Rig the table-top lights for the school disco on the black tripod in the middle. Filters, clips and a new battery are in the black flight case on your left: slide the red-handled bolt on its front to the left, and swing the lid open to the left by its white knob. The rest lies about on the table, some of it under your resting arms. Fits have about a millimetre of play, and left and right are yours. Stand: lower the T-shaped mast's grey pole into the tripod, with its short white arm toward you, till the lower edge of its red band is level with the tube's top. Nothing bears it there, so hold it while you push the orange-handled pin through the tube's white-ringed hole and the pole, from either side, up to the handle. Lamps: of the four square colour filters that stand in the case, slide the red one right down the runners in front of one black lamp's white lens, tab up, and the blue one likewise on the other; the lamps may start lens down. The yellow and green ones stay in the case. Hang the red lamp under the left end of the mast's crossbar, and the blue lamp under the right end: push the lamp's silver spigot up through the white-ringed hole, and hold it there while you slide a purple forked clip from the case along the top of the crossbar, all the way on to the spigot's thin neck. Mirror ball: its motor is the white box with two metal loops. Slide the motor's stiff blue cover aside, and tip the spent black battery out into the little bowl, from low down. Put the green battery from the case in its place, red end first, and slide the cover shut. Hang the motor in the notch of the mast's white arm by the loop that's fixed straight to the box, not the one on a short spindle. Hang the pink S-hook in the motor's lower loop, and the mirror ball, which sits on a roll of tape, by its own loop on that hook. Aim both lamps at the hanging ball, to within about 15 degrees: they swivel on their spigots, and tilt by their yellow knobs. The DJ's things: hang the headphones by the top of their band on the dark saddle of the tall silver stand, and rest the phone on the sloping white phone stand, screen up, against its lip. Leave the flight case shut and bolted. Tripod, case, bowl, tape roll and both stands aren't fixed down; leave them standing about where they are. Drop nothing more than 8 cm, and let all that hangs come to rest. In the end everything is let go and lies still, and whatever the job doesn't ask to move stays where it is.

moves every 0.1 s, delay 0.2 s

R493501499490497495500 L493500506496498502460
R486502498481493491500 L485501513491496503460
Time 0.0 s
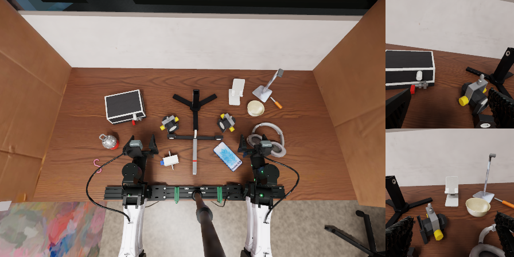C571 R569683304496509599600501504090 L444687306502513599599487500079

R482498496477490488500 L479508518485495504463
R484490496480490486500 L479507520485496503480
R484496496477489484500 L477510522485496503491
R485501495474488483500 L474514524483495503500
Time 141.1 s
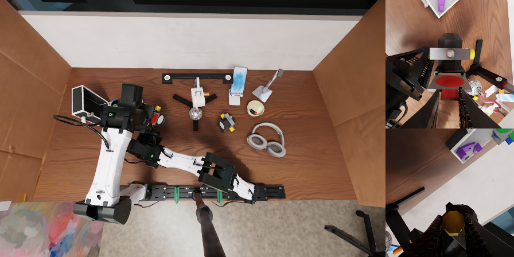C571 R449698322488544589417446516022 L455666319509592539542461582019

L501502500
L501505501
L502507502
L503508501
L503505501
L503506501
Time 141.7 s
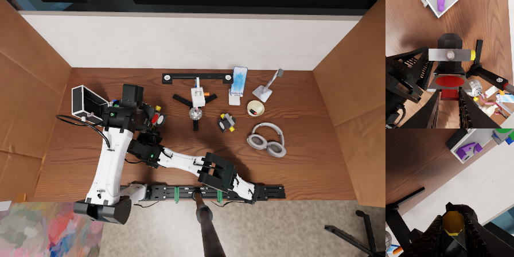C571 R449698322488544589417446516022 L456668320509592539542461582019

R500497500 L503506502
R500497500 L503506502
R500498500 L503506502
R500497500 L503506502
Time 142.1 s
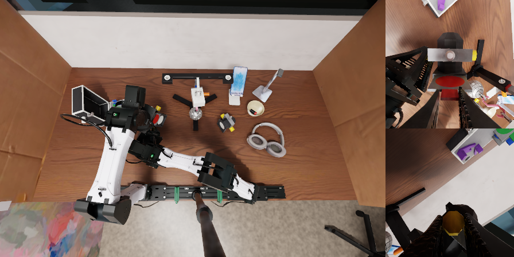C571 R449698322488544589417446516022 L456670320509592539542461582019

R500498500 L503506502
R500498500 L504506502
R500498500 L504507502
R500498500 L504506502
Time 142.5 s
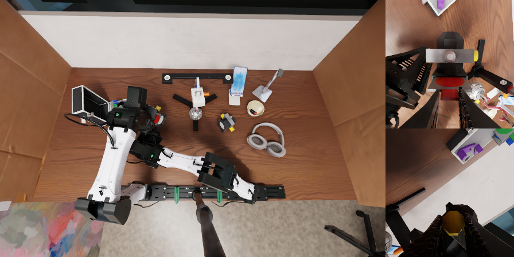C571 R449698322488544589417446516022 L457673321509592539542461582019

R500498500 L503506502
R500498500 L503507502
R500498500 L503506502
R500498500 L504506502499501500490
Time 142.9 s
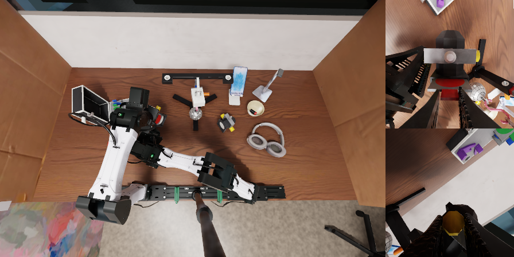C571 R449698322488544589417446516022 L458675321509592539542461582019

R500498500 L504507502
R500498500 L503507502
R500498500 L503507502
R500498500 L503507502
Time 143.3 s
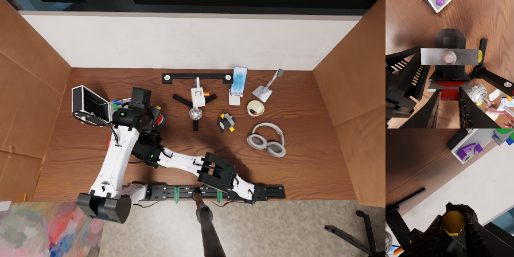C571 R449698322488544589417446516022 L458677322509592538543462582019

L503506502
R500498500 L503507502
L503507502
R500498500 L503506502
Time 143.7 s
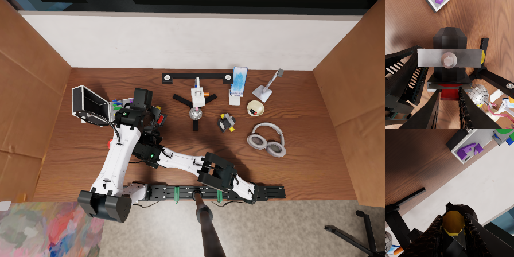C571 R449698322488544589417446516022 L459679323509592538543462582019

L502504501
L502502500
hold
hold
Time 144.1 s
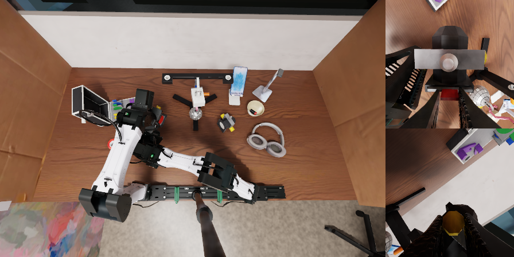C571 R449698322488544589417446516022 L460681323509592538543462582019

hold
hold
L501500500500500500514
L500500500500500500514
L500500500500500500512
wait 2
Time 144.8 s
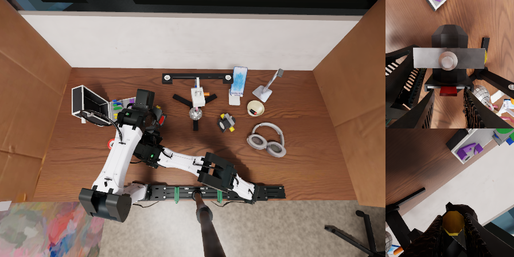C571 R449698322488544589417446516022 L460681323509592538543462582032

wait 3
L498482495505500499500
L495463490511500498500
L491447494517501498500
L488437501521502498500
L482439516523506502500
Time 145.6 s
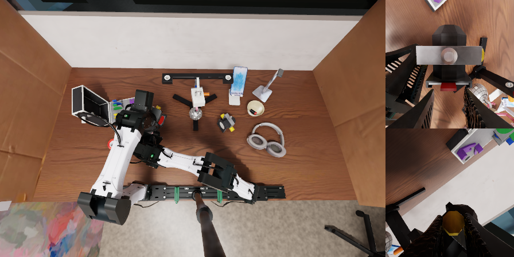C571 R449698322488544589417446516022 L459675321510589544542456579032

L478444525524509505500
R511501513496499504490 L465470540522514515500
R522502526493499508490 L454494549518518524500
R531503533490498510490 L444523546510519534500
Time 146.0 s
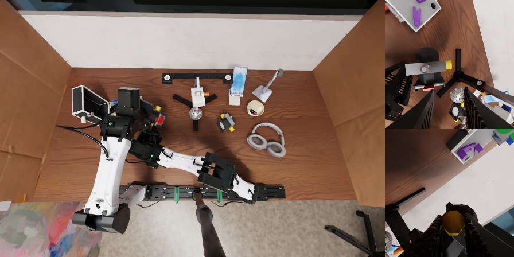C571 R449698322487544589418445516022 L451660331508575565546439565032

R537506538489499510490 L439549540501519540500
R535507542488497513490 L442561527497519541500
R530506542487494516490 L445565519496519541500
R524500544487493519490 L455567506495519539500
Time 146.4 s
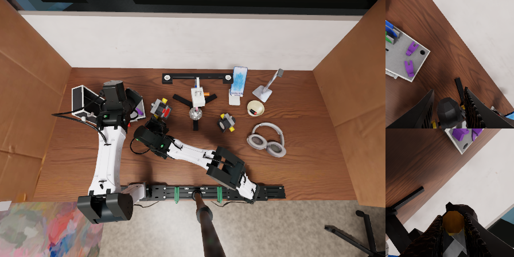C571 R458693335481547586428434520022 L432671348494567574573452549032

R520493544488494520490 L462567499493518537500
R511490527489495514490 L475560495495517533500
R503486512491496508490 L484553496497517530500
R498484501493496505490 L491545502498513522500
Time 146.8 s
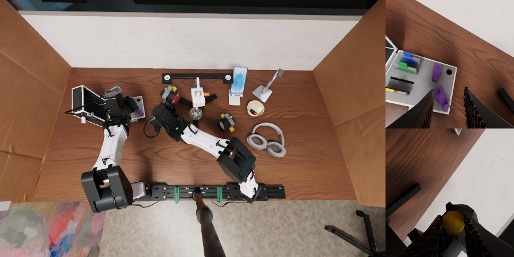C571 R468691350473551582439425526022 L420692351483562576592482536032

R498485496495496504490 L493541508498508515500
R499491496496497504490 L492533512498504508500
R499494498497498504490 L492527511498502505500
R498496499498499503490 L494515507499501503500
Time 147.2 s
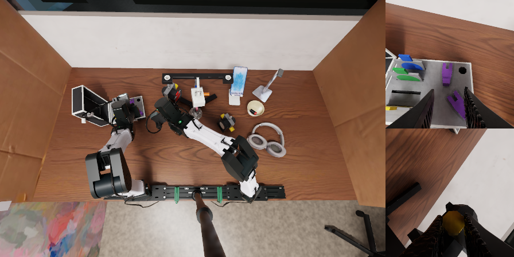C571 R468687350470555578439426528022 L418708354480559579597498526032

R499497500498499503490 L495504504
R499496500498499503490 L495497503
R500497501498499503490 L495496502
R499497500498499503490 L495496502
